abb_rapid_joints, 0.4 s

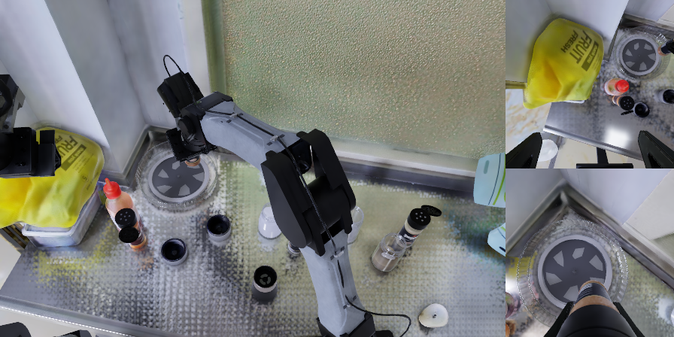R joints 33 117 98 -40 5 10, 439 39 130, 48 20 -86, 37 -93 -1, 37. L joints 13 76 98 -84 6 12, 271 275 316, 48 1 -88, 0 -100 -1, 92. Camera -139 -46 805, 60 -6 -80, -10 -100 0
T_ROB_R: MoveAbsJ [33.5,117.1,97.8,-39.9,5.5,10.4], vmax, fine, tool0;
T_ROB_R: g_MoveTo 37.4;
T_ROB_L: MoveAbsJ [13.2,75.9,97.5,-83.8,5.8,12.1], vmax, fine, tool0;
T_ROB_L: g_MoveTo 92.2;

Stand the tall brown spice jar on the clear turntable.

T_ROB_R: MoveAbsJ [37.7,132.8,119.5,-47.8,11.2,19.2], vmax, fine, tool0;
T_ROB_R: g_MoveTo 0.0;
